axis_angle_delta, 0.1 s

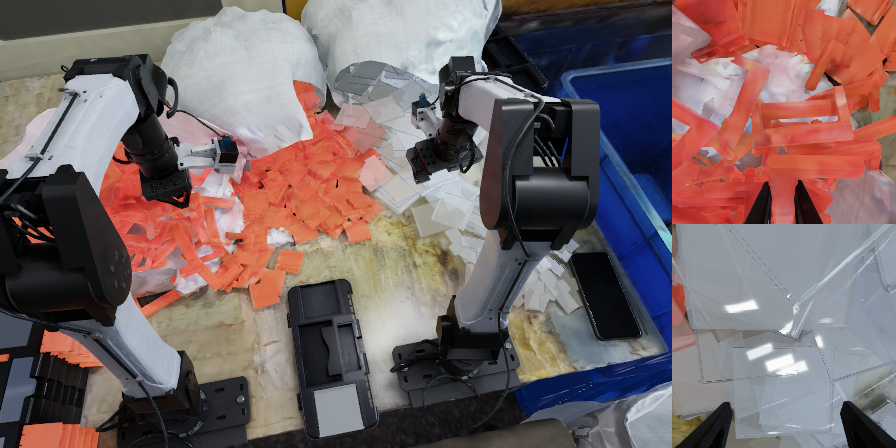R 342 -284 56, 16 -1 -99, 19 -98 4, 79. L 316 186 134, -3 -3 -100, -99 -14 3, 18. Camera -121 1 739, 49 -9 -87, -19 -98 0

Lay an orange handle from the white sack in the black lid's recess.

right position: -0.2 0.2 -0.7; rotation: -0.99 0.12 -0.04 0.5; gripper: 5.9
left position: 0.0 0.0 0.0; gripper: 0.4
